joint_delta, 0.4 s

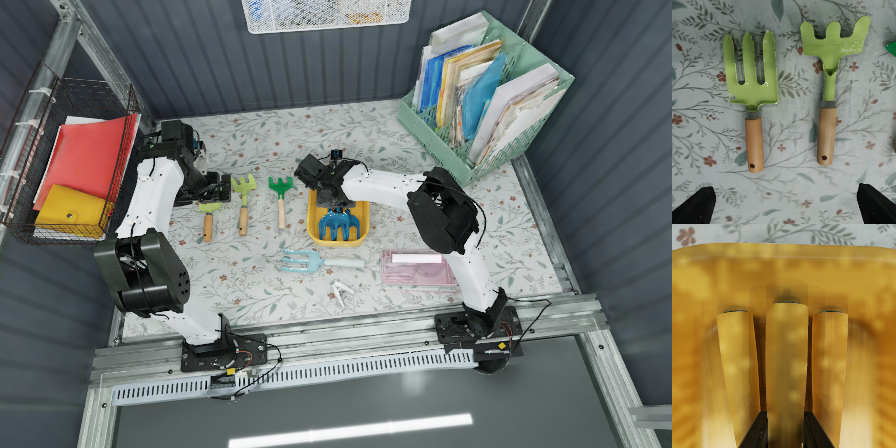R joints 47 125 94 -43 24 51, 375 -6 41, 47 -9 -88, -14 -99 3, 19. L joints 3 95 81 -63 0 3, 347 319 140, 23 0 -97, -1 -100 0, 90. Camera -163 38 922, 46 -3 -89, -10 -99 -2

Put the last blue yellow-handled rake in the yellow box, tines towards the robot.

R499508471547500504513 L500500500500500500499
